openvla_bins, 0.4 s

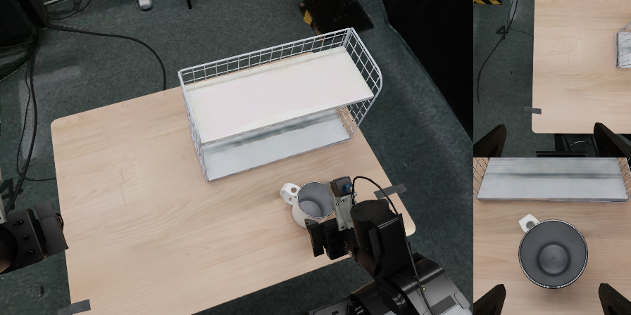R 190 121 709, -25 -27 93, 94 -30 16, 92. L -301 106 492, -16 -2 99, 94 -31 14, 91. Camera 812, 0 -44 -90

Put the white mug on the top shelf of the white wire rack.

125 124 148 129 128 128 254 128 128 128 128 128 128 254
